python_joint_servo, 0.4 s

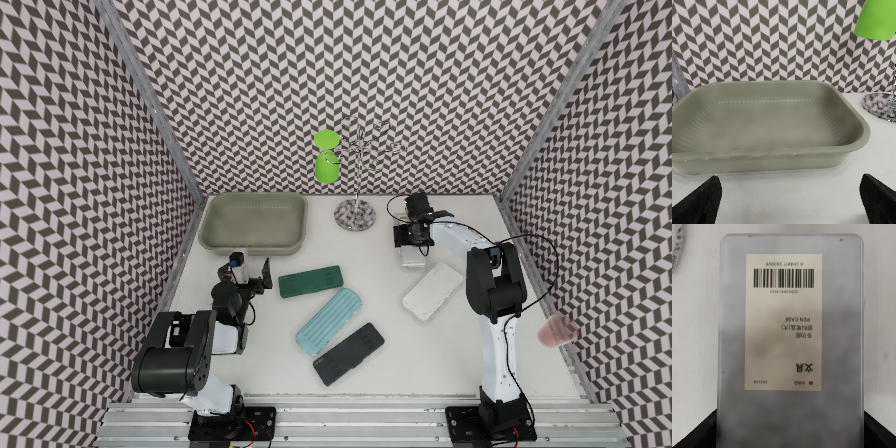R joints 15 129 100 -35 4 11, 523 -183 36, 45 3 -89, 5 -100 -1, 78. L joints 2 90 15 68 5 0, 381 303 121, 99 -6 -13, -6 -100 2, 93. Camera -117 57 897, 63 0 -77, 0 -100 0
right.servo_j([0.254, 2.256, 1.752, -0.611, 0.076, 0.194])
right.gripper.move(0.078)
left.servo_j([0.030, 1.571, 0.257, 1.190, 0.093, -0.001])
left.gripper.move(0.093)

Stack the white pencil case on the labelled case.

right.servo_j([0.249, 2.249, 1.755, -0.591, 0.109, 0.203])
right.gripper.move(0.093)
